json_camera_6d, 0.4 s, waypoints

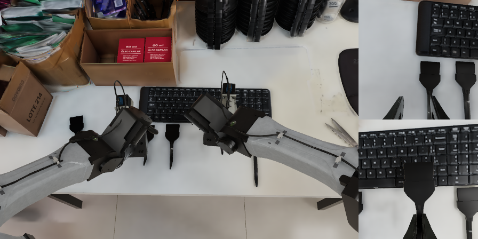R 113 27 858, 6 -4 100, 100 6 -6, 8. L -118 47 866, 10 -12 99, 99 -5 -11, 35. Camera 864, -6 -39 -92
{"right": {"position": [0.113, 0.027, 0.858], "rotation": [0.062, -0.997, -0.044, 0.996, 0.064, -0.057], "gripper": 0.008}, "left": {"position": [-0.118, 0.047, 0.866], "rotation": [-0.067, -0.991, -0.115, 0.992, -0.054, -0.110], "gripper": 0.035}}

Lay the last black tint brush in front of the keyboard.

{"right": {"position": [0.068, 0.061, 0.865], "rotation": [0.051, -0.998, -0.045, 0.996, 0.054, -0.075], "gripper": 0.000}, "left": {"position": [-0.186, 0.045, 0.872], "rotation": [-0.096, -0.982, -0.165, 0.994, -0.087, -0.061], "gripper": 0.036}}
